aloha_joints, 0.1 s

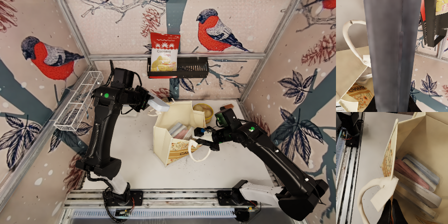R joints 33 69 77 -63 -32 -48, 190 -80 276, 11 70 -70, 99 -3 12, 4. L joints -16 96 135 -82 21 -72, 343 146 414, 54 -51 -67, 50 -45 74, 27. Camera -124 58 887, 64 1 -77, 0 -100 -1
[-0.281, 1.682, 2.352, -1.437, 0.360, -1.253, 0.29, 0.572, 1.196, 1.337, -1.106, -0.551, -0.846, 0.05]

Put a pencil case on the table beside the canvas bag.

[-0.101, 1.700, 2.358, -1.477, 0.612, -1.010, 0.23, 0.572, 1.196, 1.337, -1.106, -0.551, -0.846, 0.00]
